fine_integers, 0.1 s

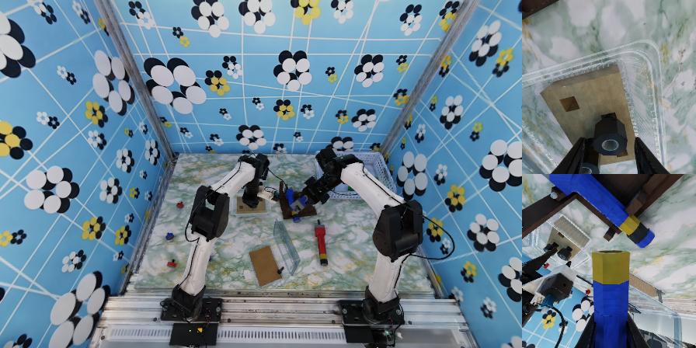R 344 -86 167, -8 57 -82, -68 -63 -38, 26. L 400 108 70, 0 0 -100, -98 20 0, 43. Camera -124 65 896, 64 1 -77, 1 -100 0
34366,-8639,16735,-24111,9081,3840,2590,40017,10762,7016,19848,-24308,-2,4259

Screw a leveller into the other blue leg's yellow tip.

34371,-8636,16744,-24110,9079,3836,44,39899,10654,6296,19831,-24389,-6,4352
